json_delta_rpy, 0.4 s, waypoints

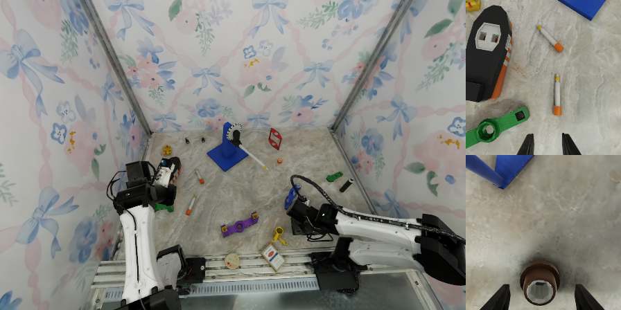R 133 -190 31, 26 -2 -97, -2 -100 2, 55. L 228 325 213, 54 -14 -83, -24 -97 1, 24. Camera -123 113 859, 62 -3 -78, -5 -100 1

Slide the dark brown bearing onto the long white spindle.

{"right": {"position": {"x": -0.6, "y": 1.0, "z": -7.0}, "rotation": {"roll": 0.9, "pitch": 0.5, "yaw": 0.3}, "grip": 0.60}, "left": {"position": {"x": -0.1, "y": 0.0, "z": 0.0}}}
